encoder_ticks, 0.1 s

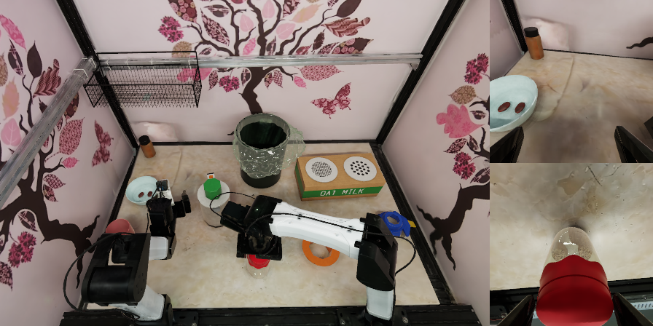R joints 63 111 96 -76 0 69, 163 22 130, -1 -1 -100, -10 -100 1, 74. L joints 0 89 22 48 -7 -4, 393 326 113, 94 13 -32, 14 -99 1, 91. Camera -132 62 905, 65 0 -76, -2 -100 -1
2764,3315,3144,1185,2049,2827,74,2042,3066,2297,2595,1968,2005,91

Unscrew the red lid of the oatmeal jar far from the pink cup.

2764,3314,3143,1186,2049,2827,33,2007,2937,2227,2522,1924,2002,91
